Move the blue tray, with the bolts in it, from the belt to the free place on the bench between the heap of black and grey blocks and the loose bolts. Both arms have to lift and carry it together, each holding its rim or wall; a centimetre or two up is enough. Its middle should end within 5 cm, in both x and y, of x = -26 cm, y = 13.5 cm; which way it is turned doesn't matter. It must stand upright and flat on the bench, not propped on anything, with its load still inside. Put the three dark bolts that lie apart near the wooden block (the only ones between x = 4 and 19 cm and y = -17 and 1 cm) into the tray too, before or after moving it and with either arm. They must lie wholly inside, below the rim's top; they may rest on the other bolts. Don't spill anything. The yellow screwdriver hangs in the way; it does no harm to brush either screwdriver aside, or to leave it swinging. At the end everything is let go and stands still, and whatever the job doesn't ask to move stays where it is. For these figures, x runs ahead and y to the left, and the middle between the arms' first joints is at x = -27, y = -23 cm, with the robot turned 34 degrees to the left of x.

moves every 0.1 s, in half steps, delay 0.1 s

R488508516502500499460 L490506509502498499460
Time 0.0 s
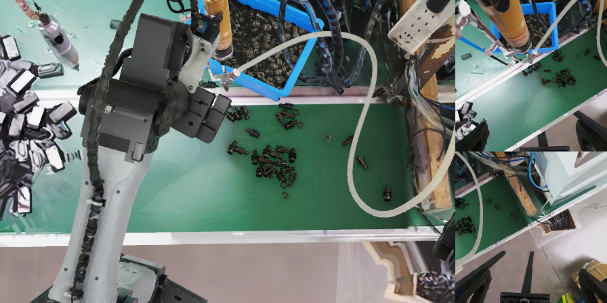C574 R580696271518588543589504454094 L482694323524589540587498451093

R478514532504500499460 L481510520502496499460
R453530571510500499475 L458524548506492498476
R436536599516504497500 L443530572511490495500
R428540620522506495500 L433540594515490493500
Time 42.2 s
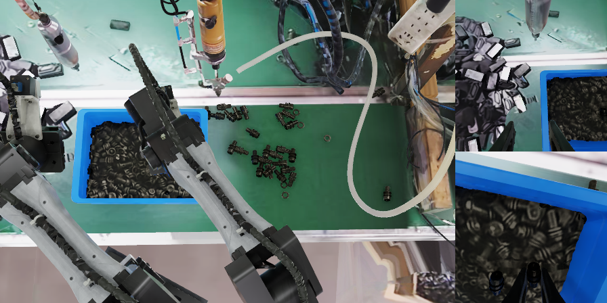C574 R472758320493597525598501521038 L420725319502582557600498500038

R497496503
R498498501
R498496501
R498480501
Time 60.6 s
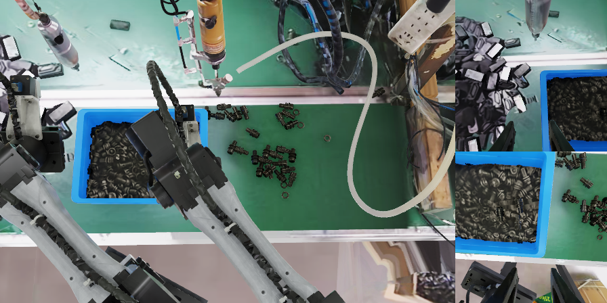C574 R480734301497596526600501507036 L420725319502582557600498500038

hold
hold
hold
hold
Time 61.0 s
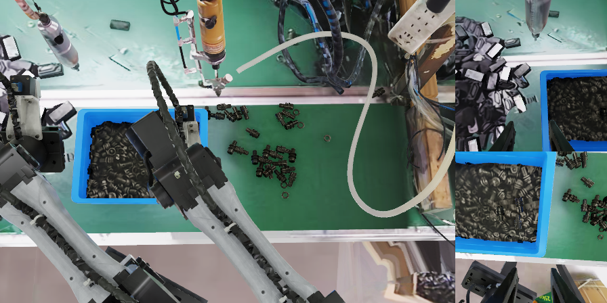C574 R480734301497596526600501507036 L420725319502582557600498500038

hold
hold
hold
hold
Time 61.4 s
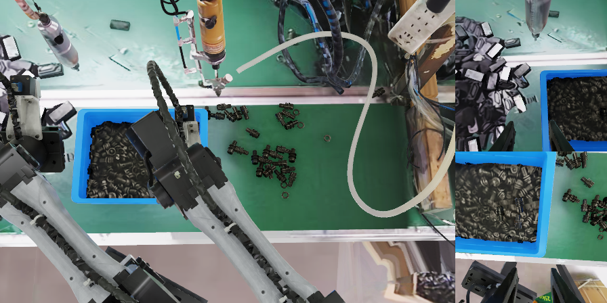C574 R480734301497596526600501507036 L420725319502582557600498500038

done
